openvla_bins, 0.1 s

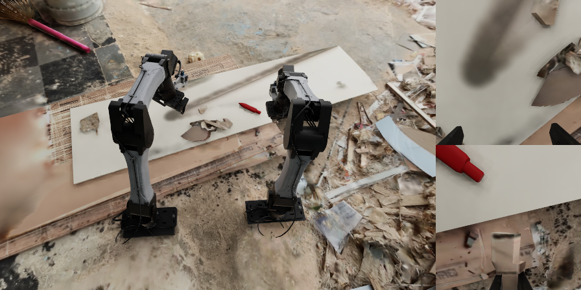R 239 -110 977, -1 39 92, 99 -10 5, 16. L -181 -152 959, 3 43 90, 88 42 -23, 84. Camera 891, -1 -47 -88

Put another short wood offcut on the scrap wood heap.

139 131 126 127 128 130 28 134 129 129 129 132 136 226
